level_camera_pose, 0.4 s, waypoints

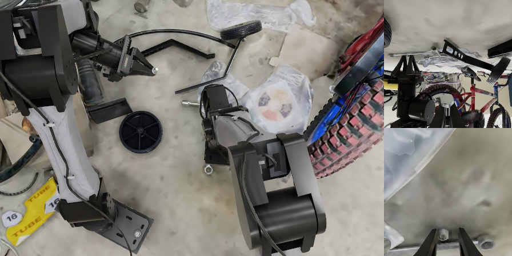R 66 839 158, 0 100 -3, -8 -3 -100, 28. L -103 736 340, 82 55 -15, 17 1 98, 7. Camera 851, 0 97 26, 100 0 0
R517710289500600497492497400028 L474684335582555485517501598007

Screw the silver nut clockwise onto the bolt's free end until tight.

R516711291499600499494499400000 L474684335582555485517501598000
